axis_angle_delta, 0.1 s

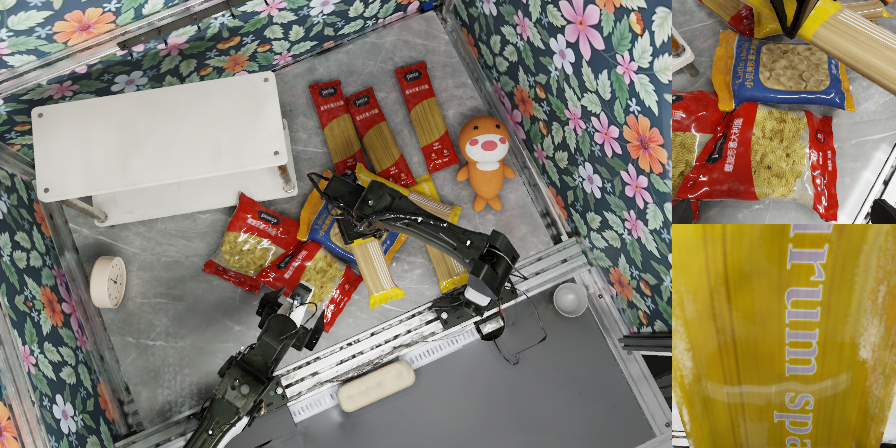R 252 -105 169, -2 10 -100, -9 -99 -9, 65. L 150 81 234, 43 -59 -68, -80 -59 0, 95. Camera 51 44 1524, 17 -7 -98, -41 -91 0

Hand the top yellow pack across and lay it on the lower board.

right position: -0.3 1.9 0.5; rotation: -0.10 0.01 -0.99 21.1; gripper: 4.5
left position: 0.0 0.0 0.0; rotation: 0.88 0.47 0.07 0.1
